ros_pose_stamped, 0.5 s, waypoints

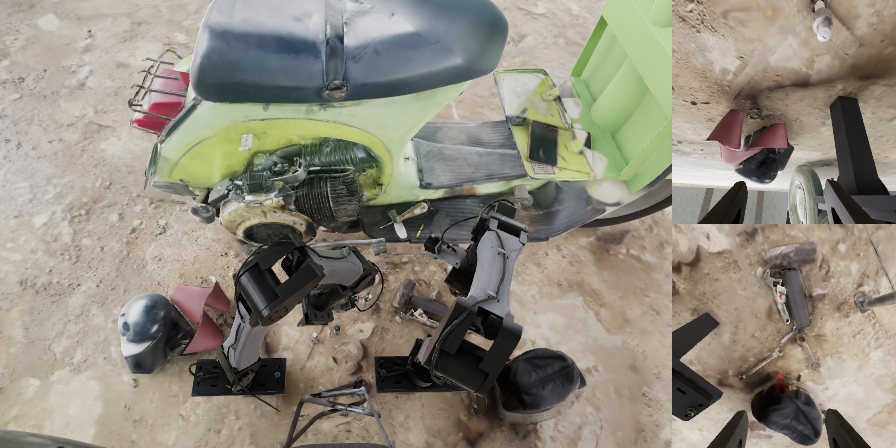R 180 -305 303, 0 0 -100, 77 -64 0, 55. L 149 75 189, -8 56 -82, -98 -19 -3, 55. Camera -155 8 1142, 51 -2 -86, -2 -100 2
right_pose: {position: {x: 0.1797, y: -0.3055, z: 0.3029}, orientation: {x: 0.906, y: 0.423, z: 0.001, w: 0.000}}
right_gripper: {position: 0.0546}
left_pose: {position: {x: 0.1491, y: 0.0752, z: 0.1894}, orientation: {x: -0.741, y: 0.602, z: 0.218, w: 0.200}}
left_gripper: {position: 0.0546}

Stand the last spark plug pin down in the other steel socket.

right_pose: {position: {x: 0.1797, y: -0.3055, z: 0.3028}, orientation: {x: 0.906, y: 0.422, z: 0.000, w: 0.000}}
right_gripper: {position: 0.0554}
left_pose: {position: {x: 0.1568, y: 0.0906, z: 0.2067}, orientation: {x: -0.763, y: 0.602, z: 0.182, w: 0.148}}
left_gripper: {position: 0.0555}
